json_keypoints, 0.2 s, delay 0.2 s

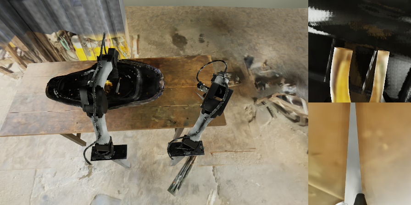R 312 -422 17, 0 0 -100, 59 -80 0, 0. L 437 237 140, 22 35 -91, 20 -93 -31, 53. Camera -184 -27 989, 46 -2 -89, -5 -100 0
{"right": {"points": [311.9, -421.9, 136.9, 306.1, -413.9, 16.8, 318.0, -430.0, 16.9]}, "left": {"points": [411.3, 195.1, 249.5, 444.9, 203.0, 128.9, 430.1, 270.8, 151.3]}}

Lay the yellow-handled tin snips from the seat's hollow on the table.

{"right": {"points": [308.0, -419.5, 136.8, 300.2, -410.7, 17.0, 312.2, -426.7, 16.7]}, "left": {"points": [409.8, 198.7, 272.3, 439.7, 224.0, 157.7, 433.0, 254.7, 167.4]}}
